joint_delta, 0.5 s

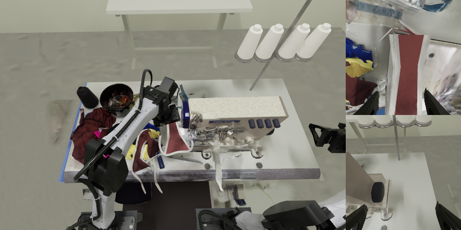R joints -65 92 96 -61 -49 -48, 272 -514 312, 84 -1 -54, -2 -100 -2, 92. L joints -29 123 112 -68 9 -39, 395 -14 121, 10 -22 -97, 16 -96 23, 62. Camera 57 -20 816, 47 -1 -88, -3 -100 0

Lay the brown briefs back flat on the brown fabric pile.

L502521479529512510501
